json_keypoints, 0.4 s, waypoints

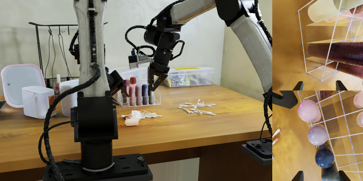R 408 -4 71, 4 29 -96, 97 -24 -3, 43. L 393 112 38, 39 -61 -69, -6 -77 64, 41. Camera -484 261 292, 94 -22 -25, -22 -97 0
{"right": {"points": [402.9, -39.4, 185.9, 377.7, 3.1, 72.2, 438.3, -12.0, 70.3]}, "left": {"points": [346.1, 185.3, 121.5, 390.8, 89.0, 57.8, 394.5, 135.4, 19.1]}}

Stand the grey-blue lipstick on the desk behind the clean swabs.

{"right": {"points": [406.4, -37.4, 185.3, 386.7, 6.3, 71.2, 445.6, -10.0, 71.1]}, "left": {"points": [351.2, 183.9, 116.5, 396.3, 87.5, 53.5, 400.3, 133.2, 15.0]}}
